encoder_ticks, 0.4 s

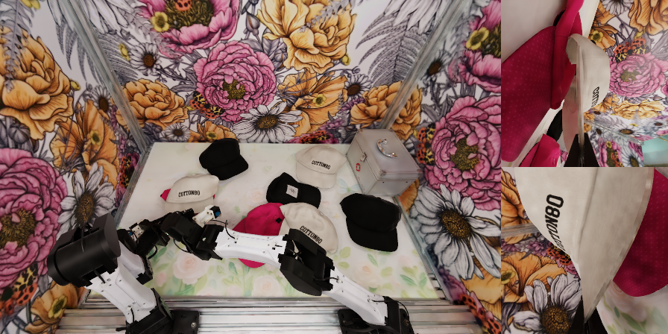R joints 70 147 122 -12 32 116, 305 292 100, 72 47 -51, -47 -20 -86, 4. L joints 33 106 9 79 55 -98, 313 343 81, 90 -39 -18, 30 28 91, 3. Camera -61 58 795, 64 -1 -76, -1 -100 0
2848,3718,3442,1909,2409,3368,4,2426,3254,2147,2951,2671,938,3

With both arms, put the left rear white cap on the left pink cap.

2852,3729,3419,1930,2414,3328,26,2424,3218,2159,2821,2655,1027,26
